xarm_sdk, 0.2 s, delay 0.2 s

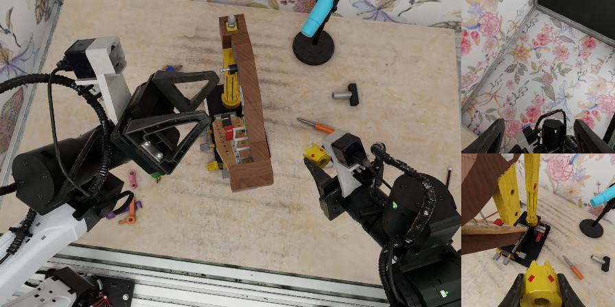R 303 -125 250, 68 56 -48, 65 -75 5, 33. L 296 50 451, 31 -81 50, -86 -2 51, 71. Camera 159 1 764, 25 4 -97, 13 -99 -1
right.set_servo_cartesian([303.2, -125.0, 250.2, 173.5, -61.4, 46.7])
right.set_gripper_position(310)
left.set_servo_cartesian([296.0, 49.8, 451.0, 45.6, -44.7, 55.6])
left.set_gripper_position(661)

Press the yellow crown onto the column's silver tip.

right.set_servo_cartesian([324.9, -89.3, 335.4, 109.9, -75.2, 115.6])
right.set_gripper_position(0)
left.set_servo_cartesian([296.3, 51.8, 453.5, 44.3, -42.7, 57.2])
left.set_gripper_position(667)
